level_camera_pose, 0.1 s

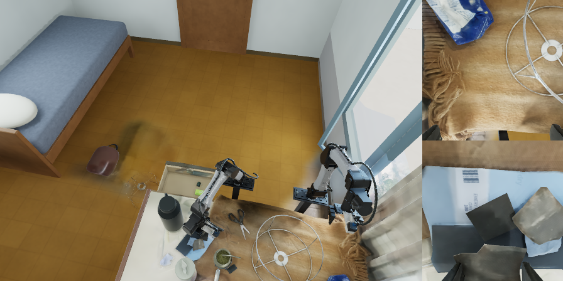R -55 1432 438, 3 100 -10, -53 -7 -85, 51. L 605 1196 390, -10 88 -46, -97 1 23, 93. Camera 1500, 0 81 59, 100 0 0
R486858360503600490447493415051 L651799348490588454403501523093

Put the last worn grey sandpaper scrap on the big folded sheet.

R483861360503600498442500419050
